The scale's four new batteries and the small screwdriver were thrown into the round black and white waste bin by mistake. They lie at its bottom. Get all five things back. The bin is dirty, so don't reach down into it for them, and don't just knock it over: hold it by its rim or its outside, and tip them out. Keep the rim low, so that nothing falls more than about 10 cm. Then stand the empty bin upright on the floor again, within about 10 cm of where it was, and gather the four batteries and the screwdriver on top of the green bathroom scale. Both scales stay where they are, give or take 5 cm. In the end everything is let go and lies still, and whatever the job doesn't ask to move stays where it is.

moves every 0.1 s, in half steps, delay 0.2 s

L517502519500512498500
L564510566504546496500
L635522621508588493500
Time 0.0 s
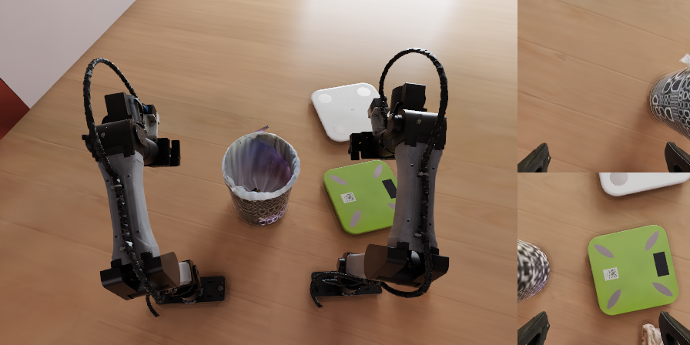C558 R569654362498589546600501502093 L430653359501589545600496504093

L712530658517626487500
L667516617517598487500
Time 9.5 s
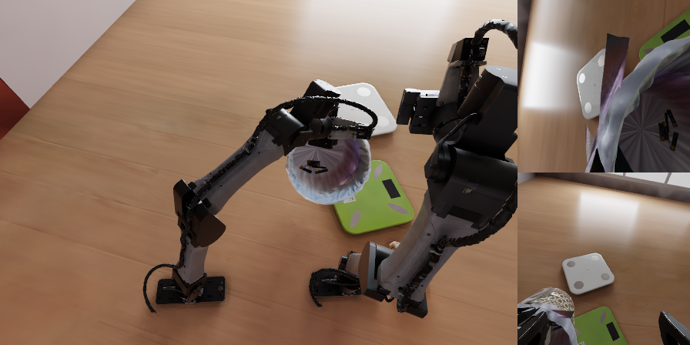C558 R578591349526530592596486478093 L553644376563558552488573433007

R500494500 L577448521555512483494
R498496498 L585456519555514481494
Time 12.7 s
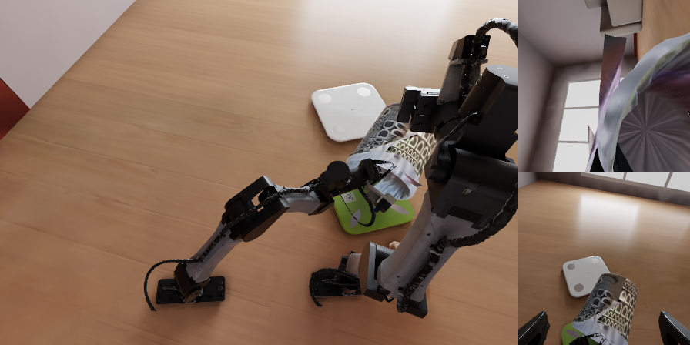C558 R578590349525529592596486478093 L593670362594483531511597522007

L488454503521486479494
L486452507517488481494
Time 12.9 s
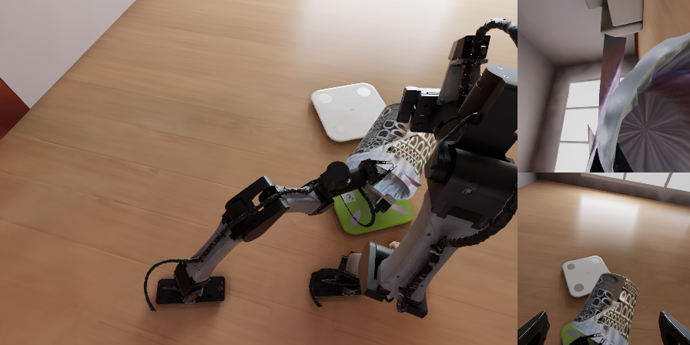C558 R578590349525529592596486478093 L593670361593482530511596524007

L485452509513490481494
L486454507511492483494
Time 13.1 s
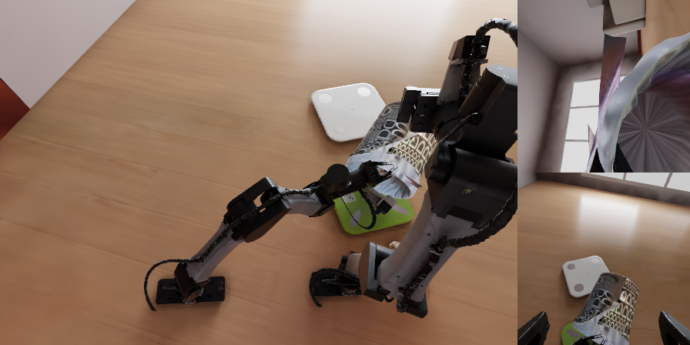C558 R578590349525529592596486478093 L594670361593480531512595527008

L490462503507496486494
L494474500505500490494
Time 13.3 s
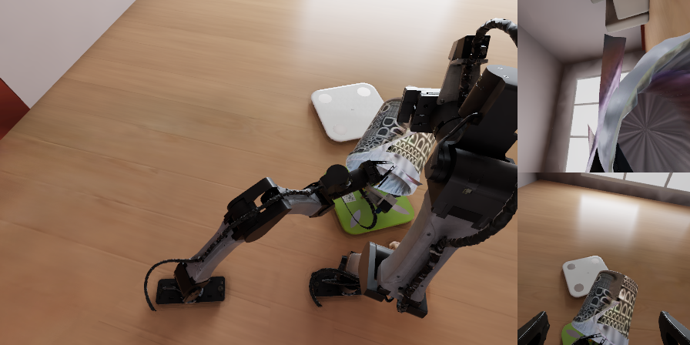C558 R578590349525529592596486478093 L593667362591475534514594531008

L498486498
L502494498
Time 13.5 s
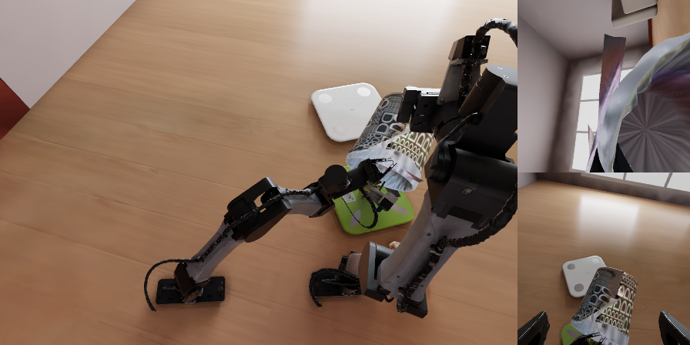C558 R578590349525529592596486478093 L592665362590472534517593533008

L504498498
L504500498
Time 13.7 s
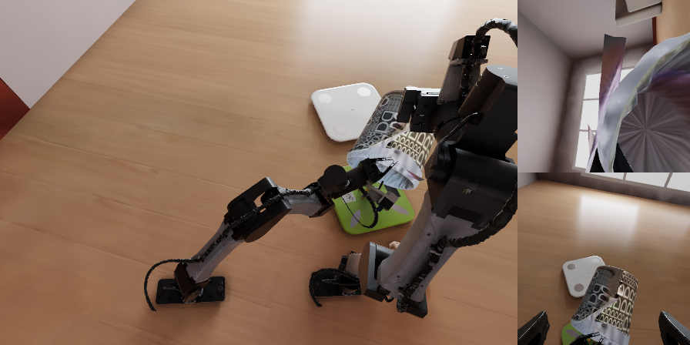C558 R578590349525529592596486478093 L592664362589470534518592534008

L504502498
L504506498
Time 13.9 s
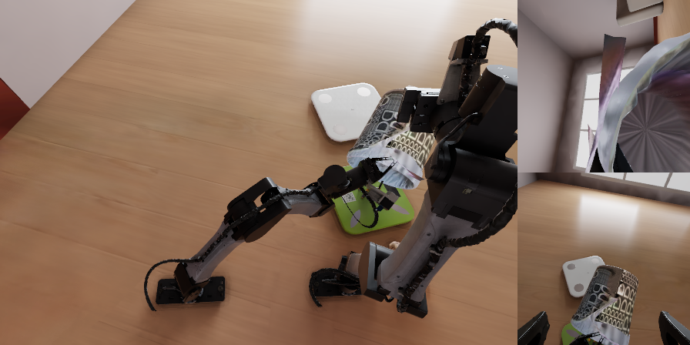C558 R578590349525529592596486478093 L592663362589469534519592534008

L504508498
L504508498
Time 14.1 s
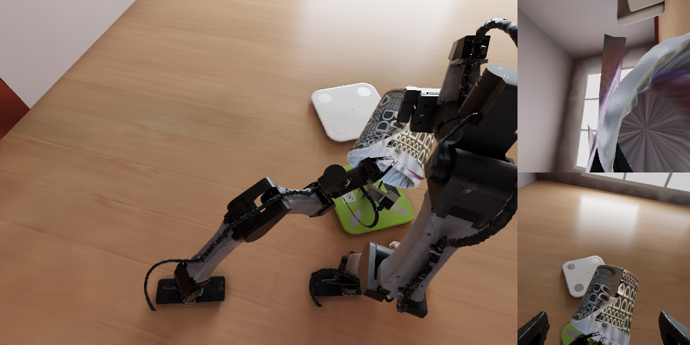C558 R578590349525529592596486478093 L592663362589469534519592534007

L502508500
L502508500
L502508500
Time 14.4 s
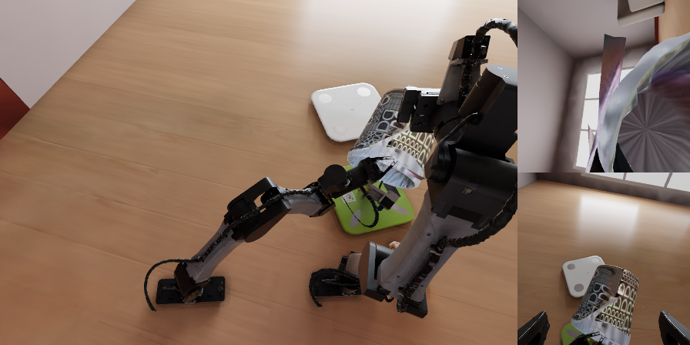C558 R578590349525529592596486478093 L592663362589469534519592534007

L502506500
hold
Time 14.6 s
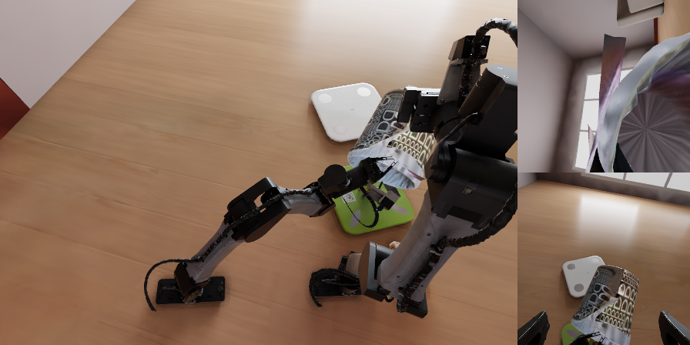C558 R578590349525529592596486478093 L592663362589469533519592534007

hold
hold
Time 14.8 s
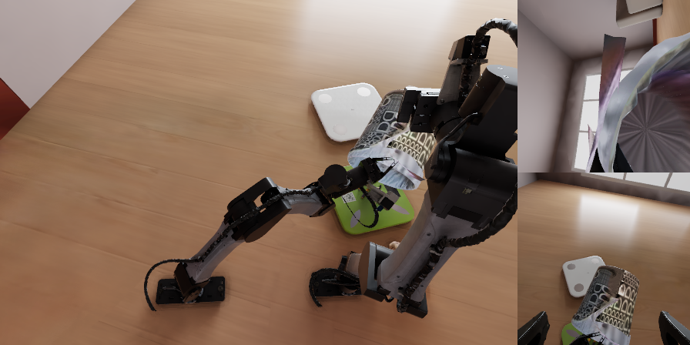C558 R578590349525529592596486478093 L592664362589470533519592533007

hold
hold
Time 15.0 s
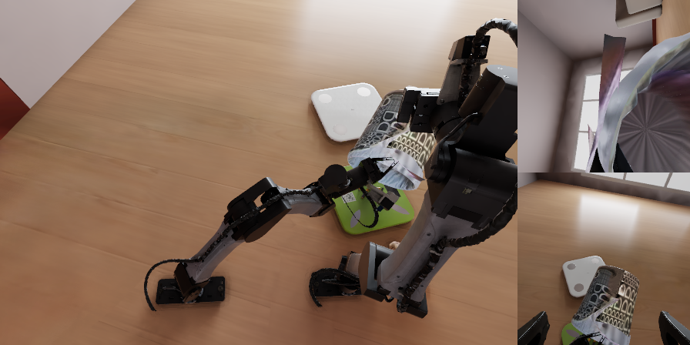C558 R578590349525529592596486478093 L592664362589470533518593533007

hold
hold
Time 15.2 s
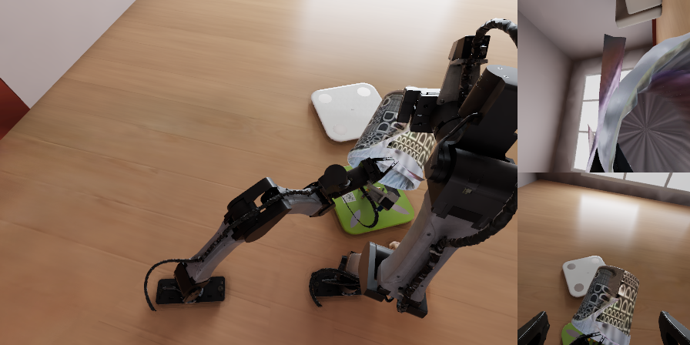C558 R578591349525529592596486478093 L592664362589470533518593533007

hold
hold
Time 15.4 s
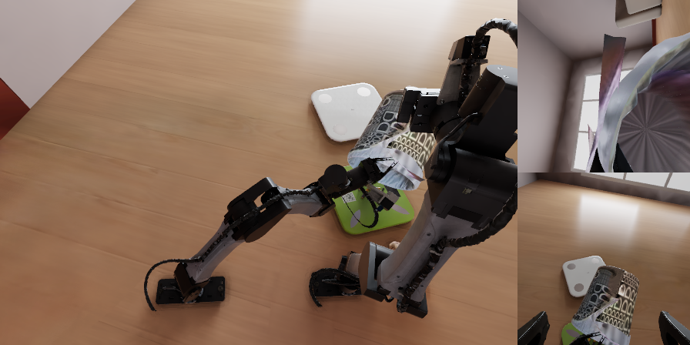C558 R578591349525529592596486478093 L592664362590470533518593533007

L507490512
L516482525498498502494
L523466542496500504494
L525456552492498505494
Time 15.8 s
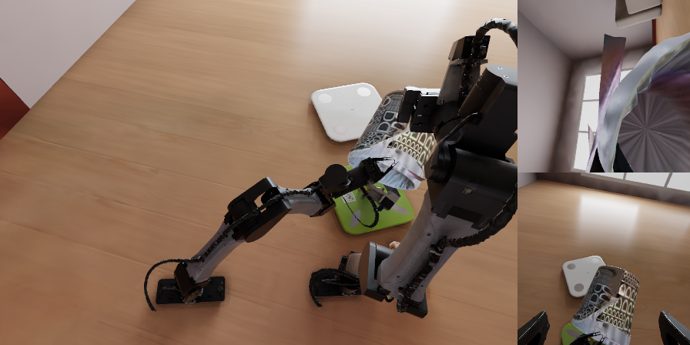C558 R578591349525529592596486478093 L593664362589470533518593533007

L519452555487498509494
L513458551481496513494
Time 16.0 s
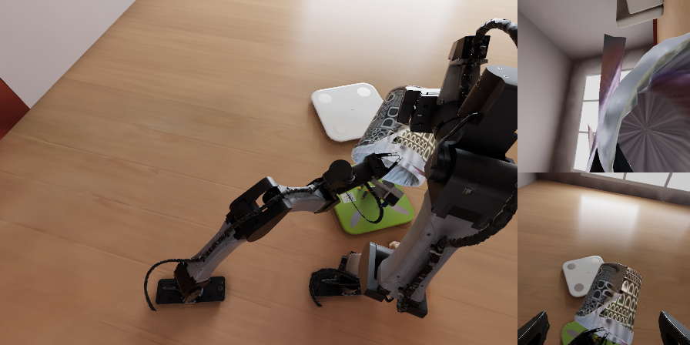C558 R578591349525529592596486478093 L595660364589470533519593533007

L495480540475494518494
L480494529471490522494
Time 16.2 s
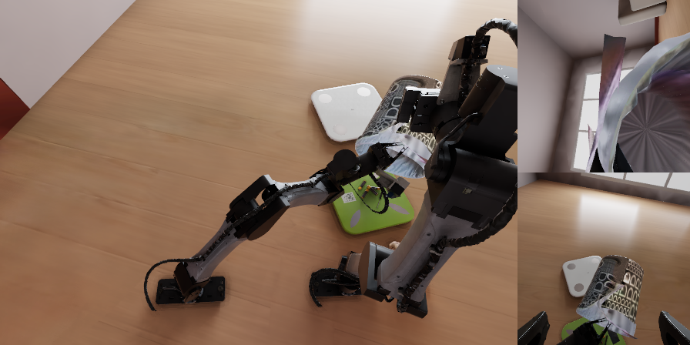C558 R578591349525529592596486478093 L597652370589470535519593531007

L455502521464484524494
L429482518463478520494
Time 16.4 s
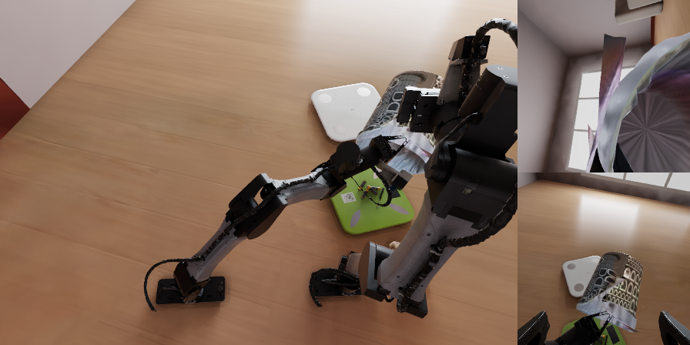C558 R578591349525529592596486478093 L598655372590478536513596525007

L405462518463472514494
L394452521465468510494
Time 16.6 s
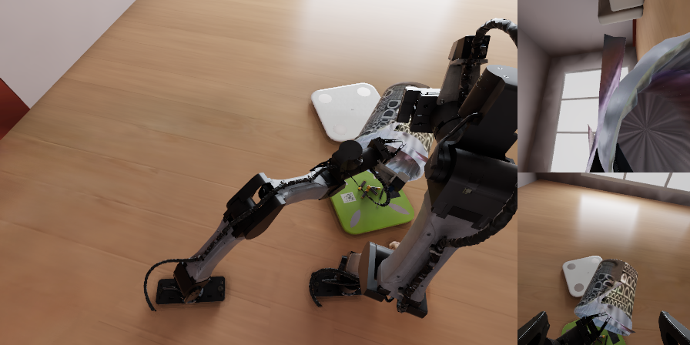C558 R578591349525529592596486478093 L597659372591488539506598518007

L392450523467466508494
L396462524465468510494
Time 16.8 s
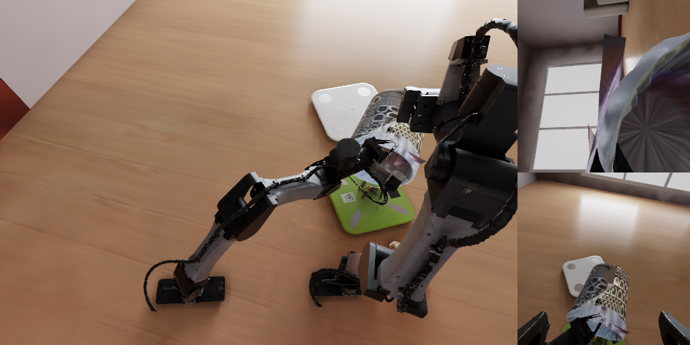C558 R578591349525529592596486478093 L590657373589498546499600506007

L403466520463468510494
L405470518461470512494
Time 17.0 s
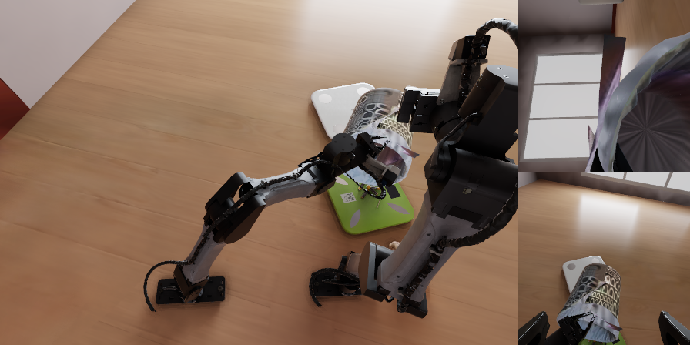C558 R578591349525529592596486478093 L585654374586502551497600501007

L405466514459470511494
L405462512459472511494
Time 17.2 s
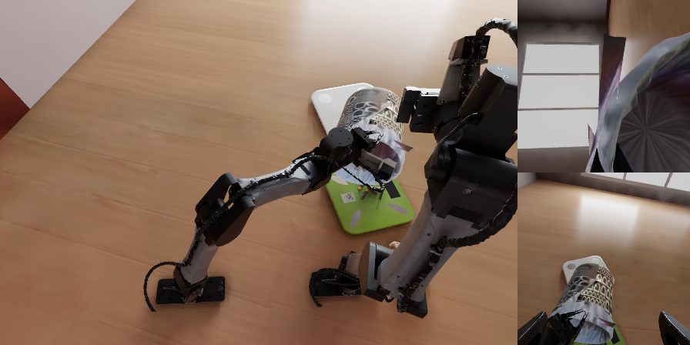C558 R578591349525529592596486478093 L579652376582508556495600493007

L405452512461472510494
L405440510464472506494
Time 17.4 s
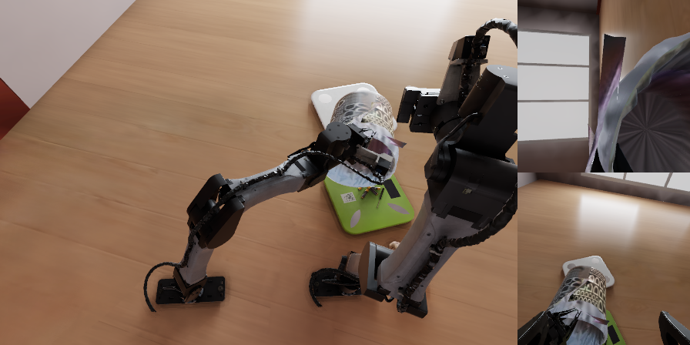C558 R578591349525529592596486478093 L574651377579517559492598483007

L403434508466472504494
L404436504464472504494
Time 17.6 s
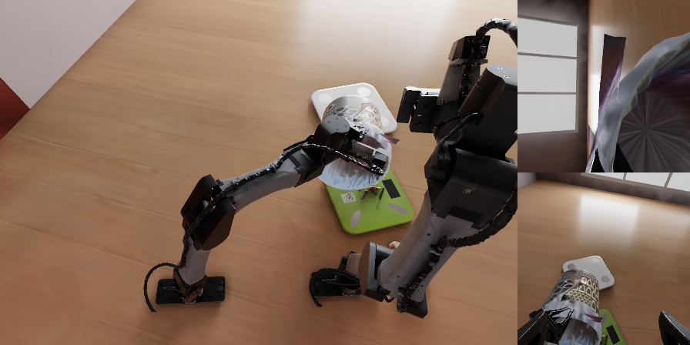C558 R578591349525529592596486478093 L568648379574527562490595471007

L402446504462470504494
L400458502460470503494
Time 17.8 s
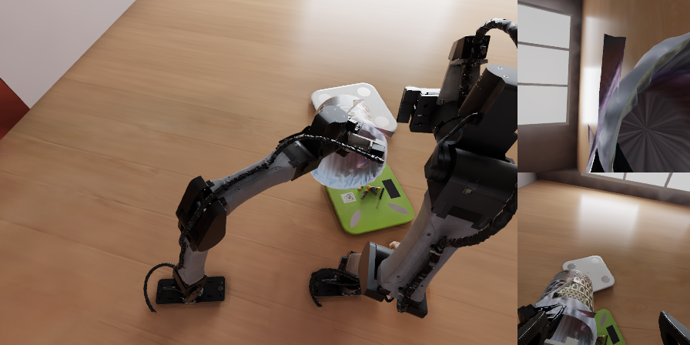C558 R578591349525529592596486478093 L564645380571530563491593465007

L396472499458470505494
L392478497456470505494
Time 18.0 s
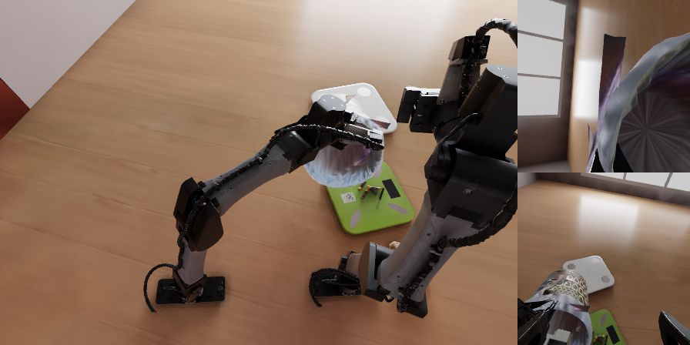C558 R578591349525529592596486478093 L560640381568535565493590458007

L390484495456470503494
L390490495454470503494
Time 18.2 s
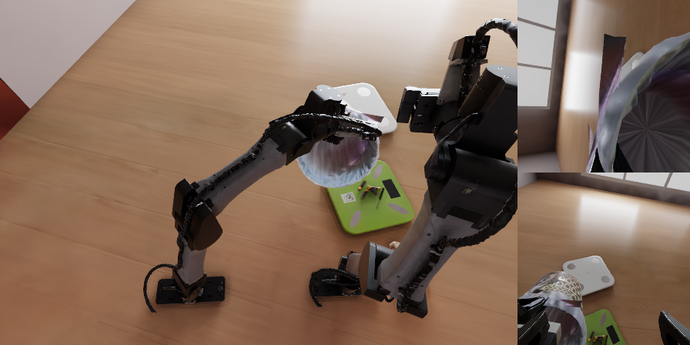C558 R578591349525529592596486478093 L553636383563543565496585447007

L392506493450470503494
L394516491448470503494
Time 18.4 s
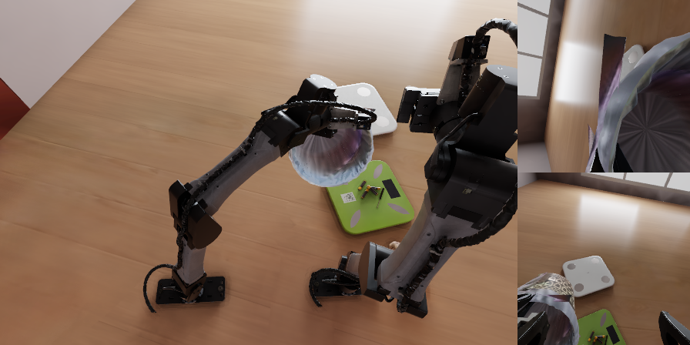C558 R578591349525529592596486478093 L546633384559547566501581441007

L406534492446472503494
L414558493442474502494
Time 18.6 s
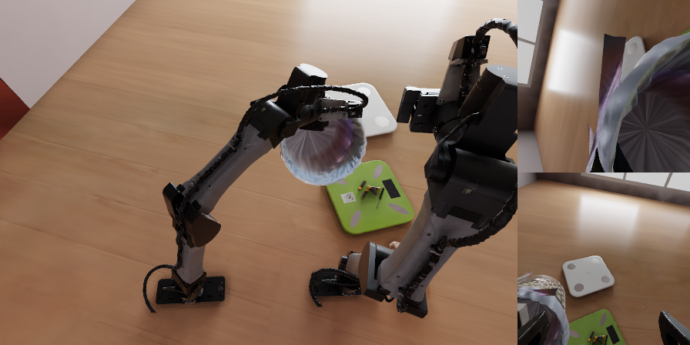C558 R578591349525529592596486478093 L539629385556550566506577437007

L416574493438476502494
L414578491436476502494
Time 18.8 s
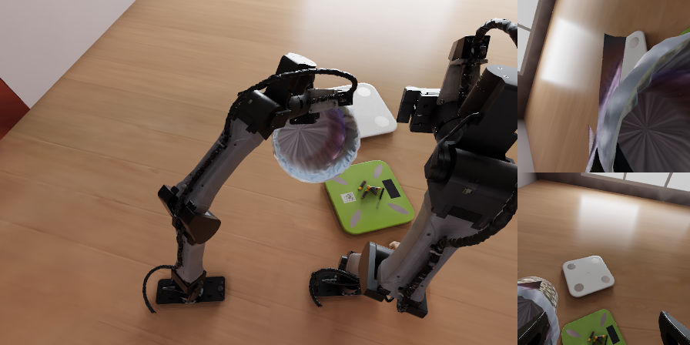C558 R578591349525529592596486478093 L533626386553554566512572431007

L411574488438474498494
L411570484438474494494
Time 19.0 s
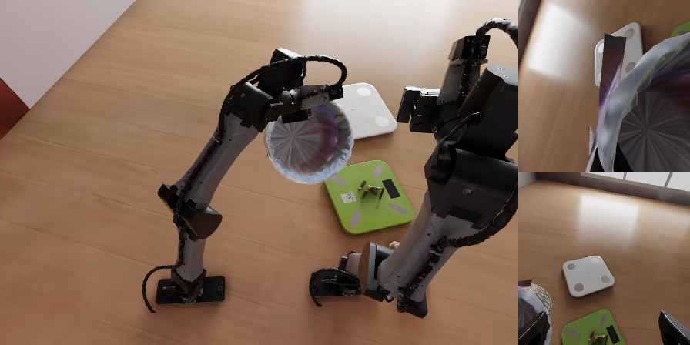C558 R578591349525529592596486478093 L525630388549562561519561423007

L411576480437474490494
L411578476437474488494
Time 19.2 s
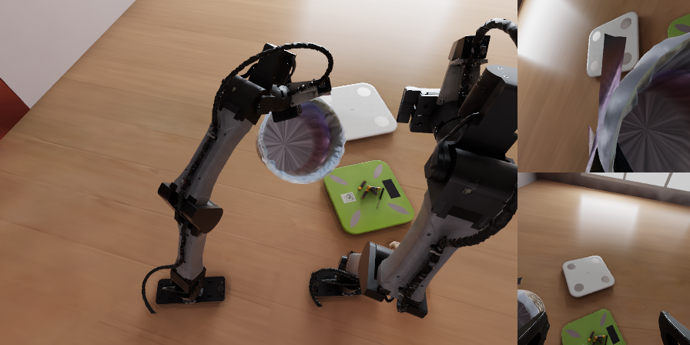C558 R578591349525529592596486478093 L518633390546567558525553419007

L417582475439476484494
L422588469439478484494
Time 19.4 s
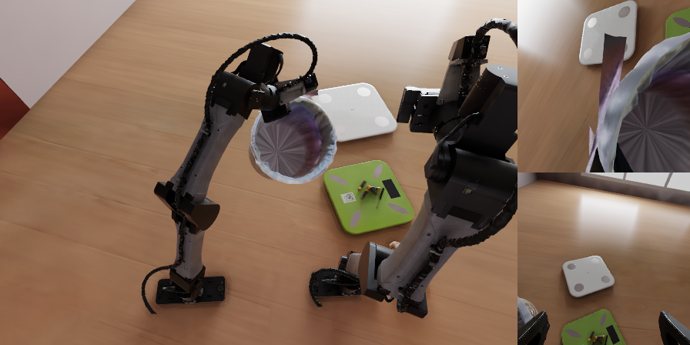C558 R578591349525529592596486478093 L513635391544571555531546416007

L442566460451484485494
L451552457459484481494
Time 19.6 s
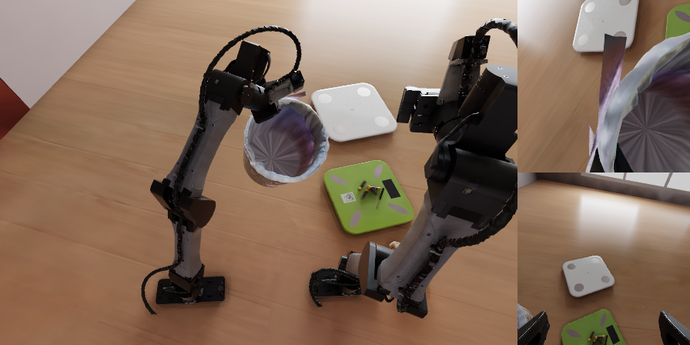C558 R578591349525529592596486478093 L504644394542577547539532413007

L451554457461484480494
L461546455465488480494
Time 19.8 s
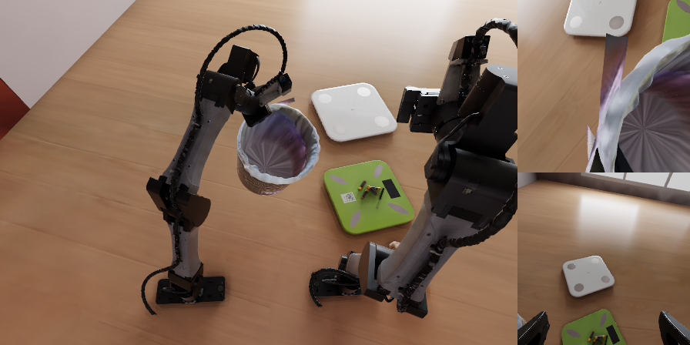C558 R578591349525529592596486478093 L501648395542579544543526413007

L458554465465486480494
L462564468467486478494
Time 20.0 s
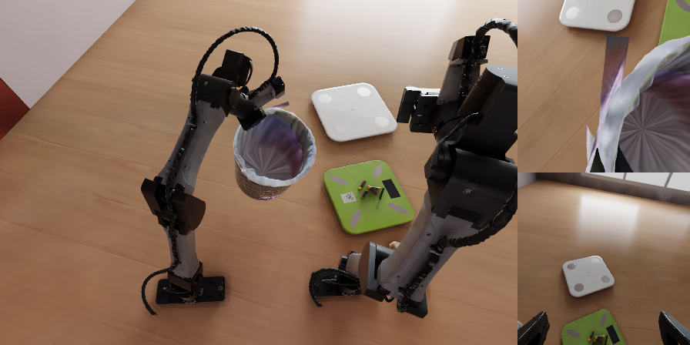C558 R578591349525529592596486478093 L497652394543581541547519414007

L470560464467488480494
L470564462467488480494
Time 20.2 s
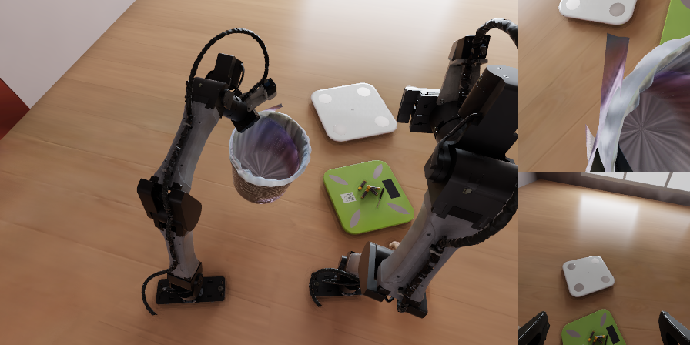C558 R578591349525529592596486478093 L492657395544581539551513415007

L476564464471490478494
L483564459473492480494
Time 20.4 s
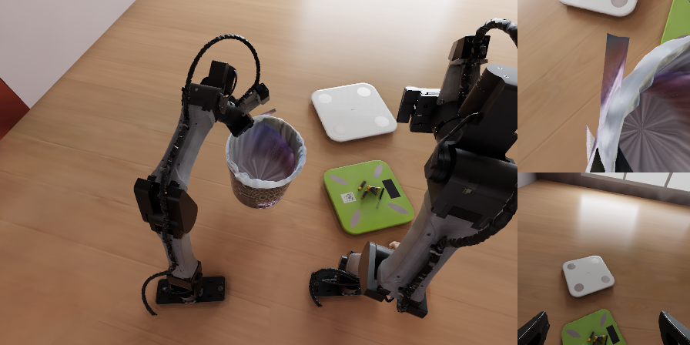C558 R578591349525529592596486478093 L489661395544582537554509416007

L489562457475494482494
L501546458479498485494
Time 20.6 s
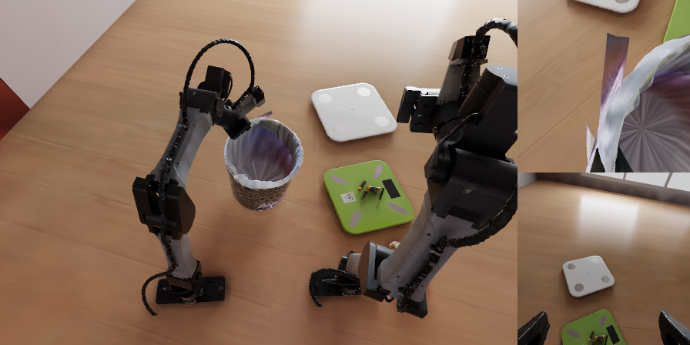C558 R578591349525529592596486478093 L486668395546582535557504418007

L507538456481498487494
L507530456483498489494
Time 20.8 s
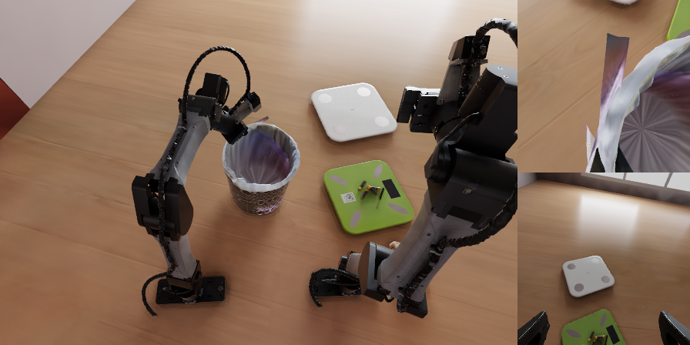C558 R578591349525529592596486478093 L485672396547582534557502418007

L505534456481498491494
L503538458480498493494
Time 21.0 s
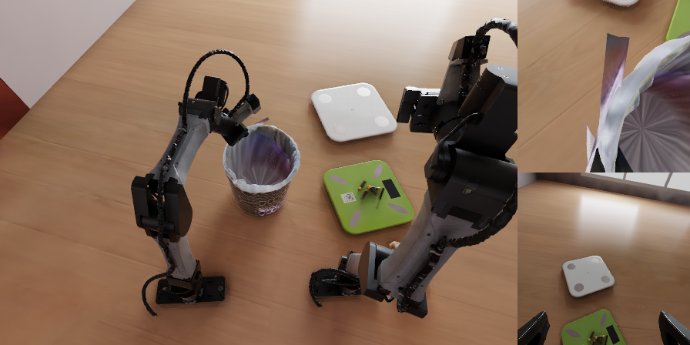C558 R578591349525529592596486478093 L486672395548580535557501418007

L501540460478500495494
L501538460478500497540
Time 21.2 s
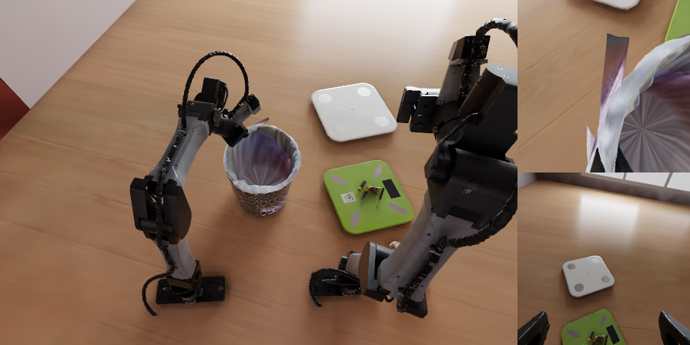C558 R578591349525529592596486478093 L486672395549579536557501418007

L500540462478500497540
L501540460476500498540
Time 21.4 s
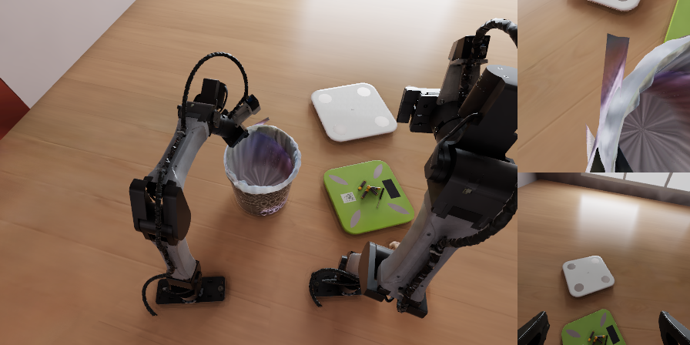C558 R578591349525529592596486478093 L486672395550579536558501418012

L497546452472500500513
L495548448470498500507
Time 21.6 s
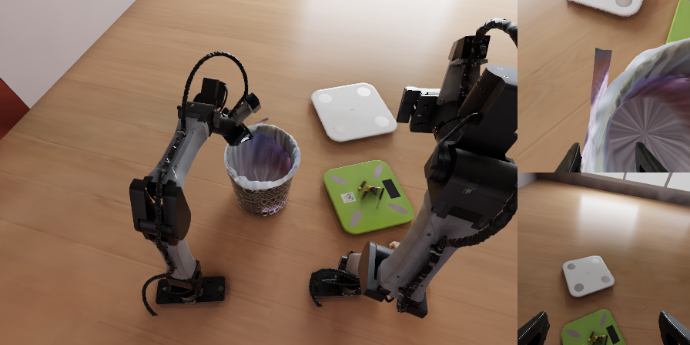C558 R578591349525529592596486478093 L487671397551577539557503418051

L493544451472498500500
L495530458476498500500
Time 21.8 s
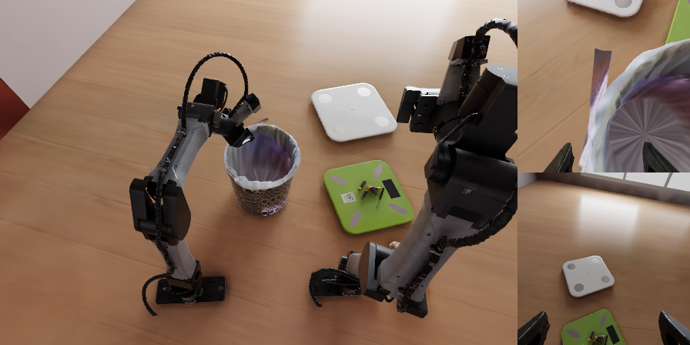C558 R578591349525529592596486478093 L487673395551578536557501418057

L496512470484500501500
L492478475490500501500
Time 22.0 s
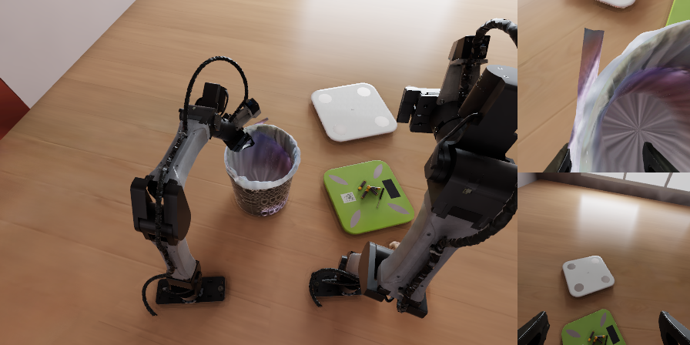C558 R578591349525529592596486478093 L487677393551580532558496418057

L485448479
L481400485
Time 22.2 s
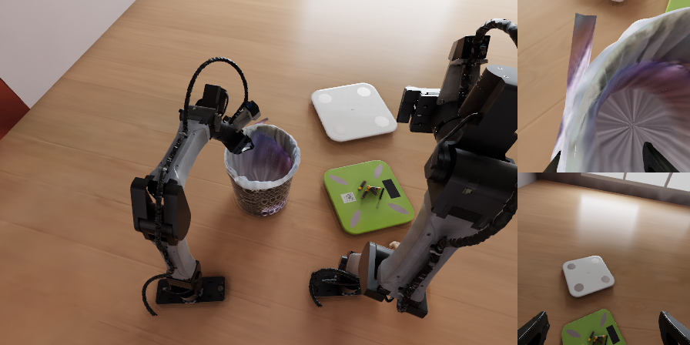C558 R578591349525529592596486478093 L486677391551581528558492419057

L477370487
L483408487
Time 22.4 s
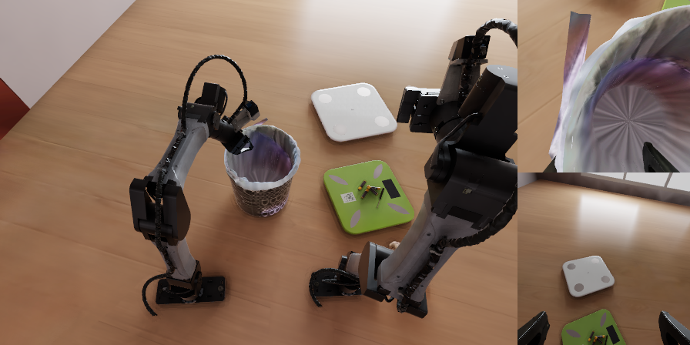C558 R578591349525529592596486478093 L486673390551581528558492419057

L487472487492502503500
L493534488482502507500
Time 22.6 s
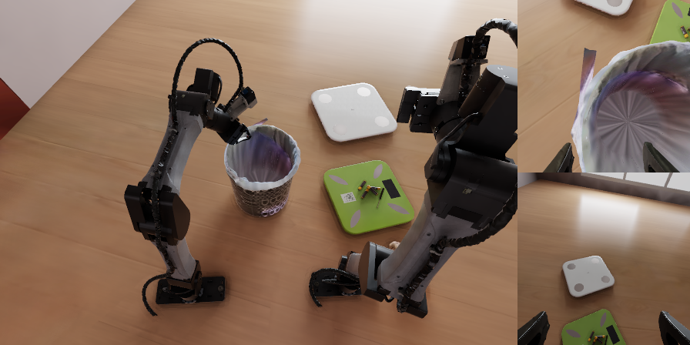C558 R578591349525529592596486478093 L484659390552579534559496419057

L494542496484502507500
L496534506490502505500
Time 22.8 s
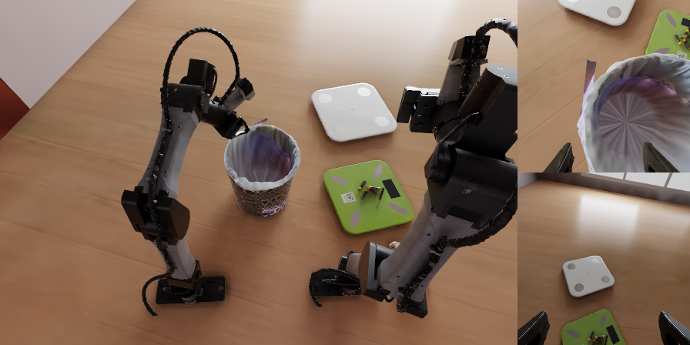C558 R578591349525529592596486478093 L484655388552579532559495419057

L497528510494502504500
L497524510
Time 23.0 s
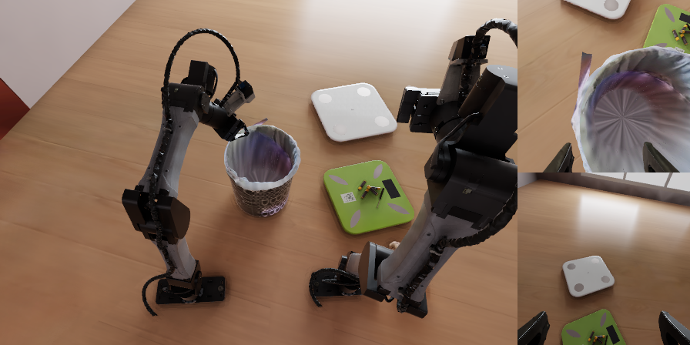C558 R578591349525529592596486478093 L483656387552580530558493419057

L497512508
L496504504
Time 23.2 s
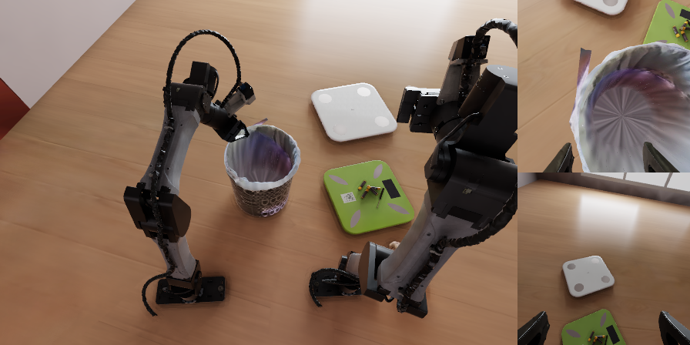C558 R578591349525529592596486478093 L484659388551581528558492419057

L498500504
hold
